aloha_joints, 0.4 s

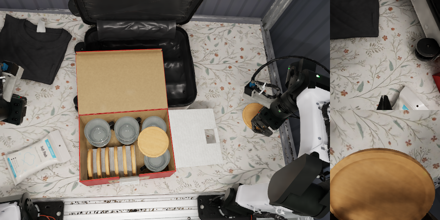R joints -22 90 76 -77 0 -64, 246 -407 147, -1 1 -100, 67 -74 -2, 89. L joints 7 66 56 -48 12 19, 292 306 182, 54 -15 -83, -26 -97 1, 0. Camera 1 7 886, 35 -13 -93, -4 -99 12
[0.121, 1.152, 0.972, -0.838, 0.216, 0.326, 0.00, -0.377, 1.567, 1.331, -1.353, 0.006, -1.120, 0.95]

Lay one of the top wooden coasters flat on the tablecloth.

[0.121, 1.152, 0.972, -0.838, 0.216, 0.326, 0.00, -0.483, 1.657, 1.176, -1.097, 0.012, -1.261, 0.90]
